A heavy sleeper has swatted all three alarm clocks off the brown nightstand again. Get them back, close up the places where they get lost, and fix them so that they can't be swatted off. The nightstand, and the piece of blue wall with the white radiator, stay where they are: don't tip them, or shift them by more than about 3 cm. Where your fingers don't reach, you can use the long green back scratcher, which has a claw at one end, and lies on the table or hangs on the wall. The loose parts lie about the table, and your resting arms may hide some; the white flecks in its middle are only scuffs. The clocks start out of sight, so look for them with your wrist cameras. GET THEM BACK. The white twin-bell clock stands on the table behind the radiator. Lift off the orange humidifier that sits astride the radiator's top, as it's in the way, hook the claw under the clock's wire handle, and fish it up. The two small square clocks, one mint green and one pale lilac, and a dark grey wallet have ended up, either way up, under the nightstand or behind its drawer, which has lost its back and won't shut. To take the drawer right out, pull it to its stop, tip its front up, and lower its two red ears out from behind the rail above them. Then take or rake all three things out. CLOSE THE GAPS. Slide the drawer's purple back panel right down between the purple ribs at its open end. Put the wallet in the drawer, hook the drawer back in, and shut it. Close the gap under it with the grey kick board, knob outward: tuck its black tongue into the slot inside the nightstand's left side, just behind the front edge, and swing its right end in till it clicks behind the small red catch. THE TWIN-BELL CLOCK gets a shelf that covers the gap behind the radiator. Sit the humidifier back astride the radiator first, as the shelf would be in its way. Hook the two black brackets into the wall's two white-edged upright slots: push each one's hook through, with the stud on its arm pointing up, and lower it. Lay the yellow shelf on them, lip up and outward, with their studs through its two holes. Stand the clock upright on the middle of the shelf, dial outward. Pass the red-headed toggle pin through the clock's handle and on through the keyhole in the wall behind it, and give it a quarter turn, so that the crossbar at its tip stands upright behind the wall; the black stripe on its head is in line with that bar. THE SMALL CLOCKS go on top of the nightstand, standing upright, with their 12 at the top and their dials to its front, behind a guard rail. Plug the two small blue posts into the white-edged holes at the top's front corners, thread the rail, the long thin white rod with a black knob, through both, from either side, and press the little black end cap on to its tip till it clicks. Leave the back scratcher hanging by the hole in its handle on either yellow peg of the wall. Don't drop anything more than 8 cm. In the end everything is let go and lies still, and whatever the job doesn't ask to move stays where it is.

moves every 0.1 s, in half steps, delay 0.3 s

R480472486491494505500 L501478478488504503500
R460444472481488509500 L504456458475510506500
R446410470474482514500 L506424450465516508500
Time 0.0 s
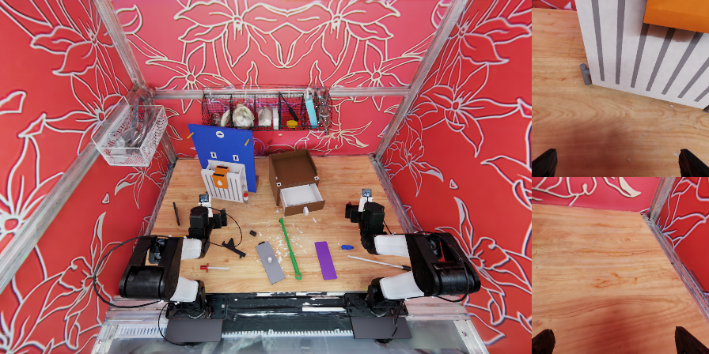C549 R599694377527539588596481479093 L439701375500549587600495503093

R439398476466480517500 L509418449456520510500
R443424456449480518500 L504436429440522510500
R446448432439480518500 L506450408431522510500
R453452407438482515500 L503442395438518506500
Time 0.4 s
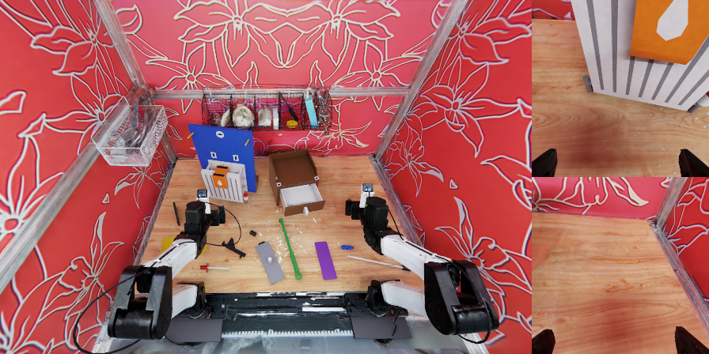C549 R594681375520541589598484485093 L440688372502551586600497500093

R459440395444482516500 L503428391447516504500
R468434385449486514500 L498420391459510503500
R476432381454488514500 L496414395466506502500
R482430379462488511500 L496410396473502501500
